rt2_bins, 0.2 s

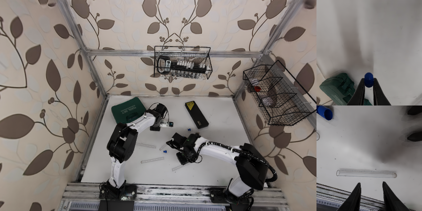R 171 -72 59, -2 1 -100, 44 -90 -1, 36. L 403 108 69, 34 0 -94, -94 6 -34, 14. Camera -98 69 918, 63 3 -78, 2 -100 -1

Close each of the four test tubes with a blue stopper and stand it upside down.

0 125 130 127 130 131 98 156 127 128 128 120 126 136 255
